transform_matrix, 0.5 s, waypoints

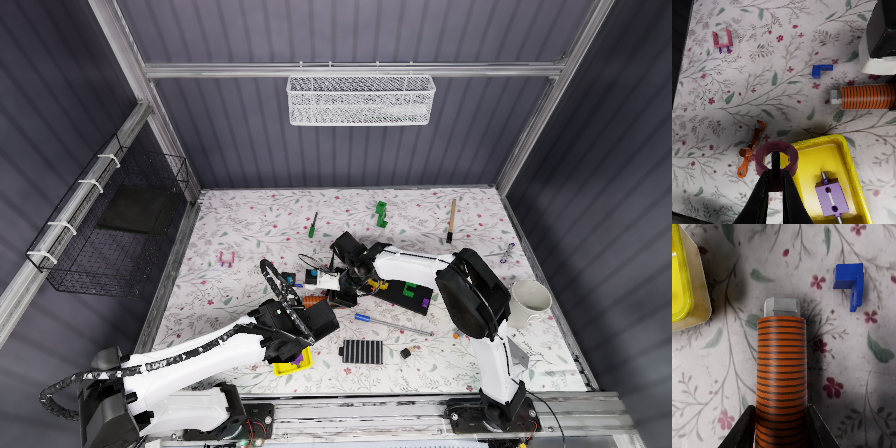R 286 71 30, -7 52 -85, 100 -2 -10, 38. L 188 196 149, 60 28 -75, 3 -94 -33, 11. Camera -123 62 872, 63 -1 -78, -2 -100 0
right matrix: 0.065 0.995 -0.072 0.286 0.854 -0.018 0.520 0.071 0.516 -0.095 -0.851 0.030; gripper: 0.038
left matrix: 0.796 0.029 0.604 0.188 -0.177 -0.944 0.279 0.196 0.578 -0.329 -0.746 0.149; gripper: 0.011

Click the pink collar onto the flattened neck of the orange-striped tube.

right matrix: 0.184 0.975 -0.122 0.281 0.851 -0.096 0.516 0.042 0.492 -0.199 -0.848 0.068; gripper: 0.064
left matrix: 0.797 0.029 0.604 0.188 -0.178 -0.944 0.280 0.196 0.578 -0.330 -0.747 0.149; gripper: 0.000
